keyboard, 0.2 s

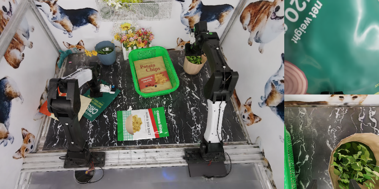R 290 698 708, -3 87 50, 100 0 5, 45. L -265 851 492, 0 100 0, 11 0 -99, 7. Camera 868, 0 86 51, 100 0 0

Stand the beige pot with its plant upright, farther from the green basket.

R> a2 f19 w6 i1 L> d9 r12 s8 e2 x5
